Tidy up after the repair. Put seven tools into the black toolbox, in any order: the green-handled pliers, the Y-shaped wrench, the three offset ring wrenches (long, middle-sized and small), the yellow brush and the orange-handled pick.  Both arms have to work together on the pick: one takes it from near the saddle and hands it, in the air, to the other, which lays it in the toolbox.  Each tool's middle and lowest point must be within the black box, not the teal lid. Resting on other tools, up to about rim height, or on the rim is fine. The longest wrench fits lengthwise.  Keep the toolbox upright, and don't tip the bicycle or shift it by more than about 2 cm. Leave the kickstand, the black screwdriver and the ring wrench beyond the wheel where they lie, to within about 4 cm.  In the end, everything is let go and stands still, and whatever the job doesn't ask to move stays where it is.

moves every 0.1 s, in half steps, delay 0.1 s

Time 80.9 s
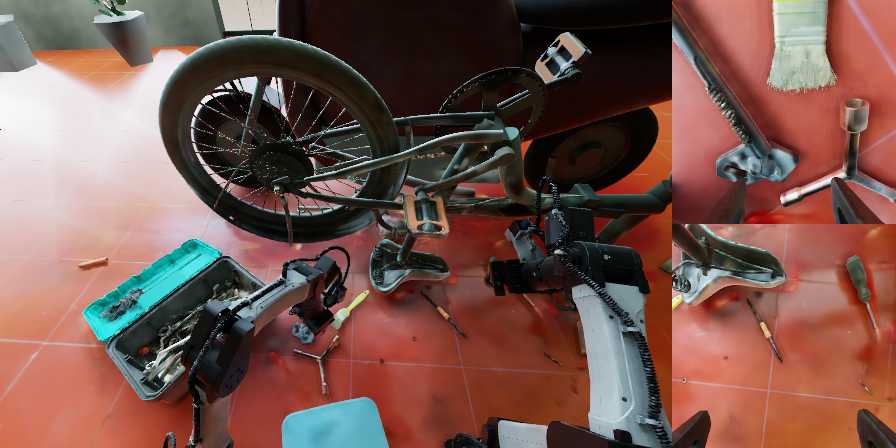C546 R596647348501588548600497503094 L486709352499600499567500425055

L597494602534500478500
L587490597533500477500
L578488588531498478500
L576484588531498478500
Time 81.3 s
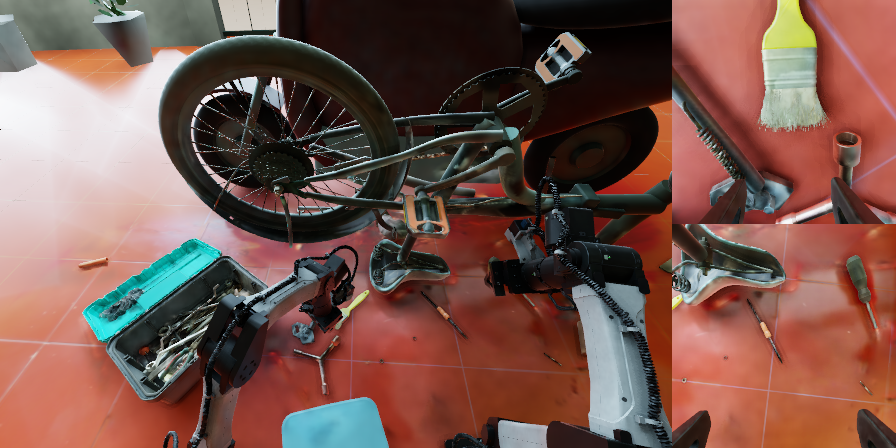C546 R596647348501588548600497503094 L491712355501600498566498425055

L576484588532500479500
L572486581531500481500
L568488576529500482500
L567488577529500482500
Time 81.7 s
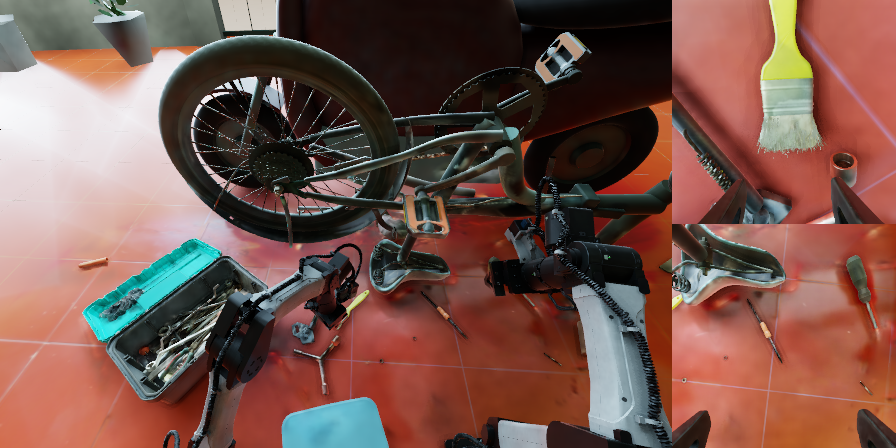C546 R596647348501588548600497503094 L494713357502600499566498425055

L566486576528500480500
L561486574528500480500
L558482569529498482500
L554480567529498482500
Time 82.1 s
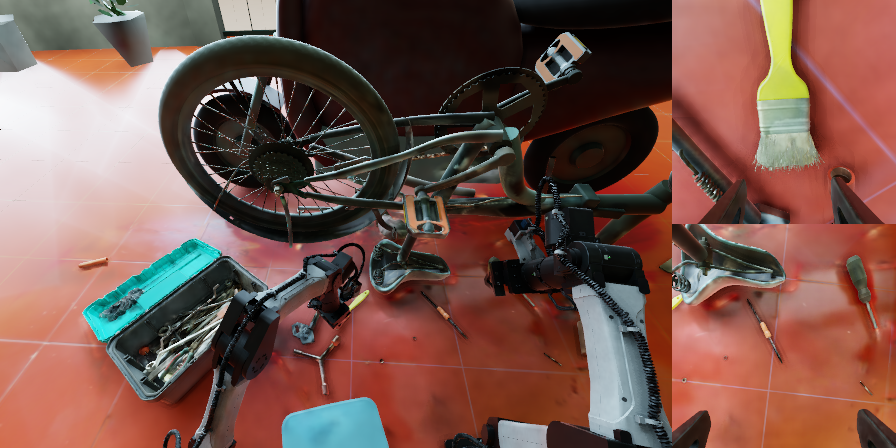C546 R596647348501588548600497503094 L496714358503600499566497425055

L552480568529498482500
L552478568530500483500
L552480568530500483500
L546482563529500485500
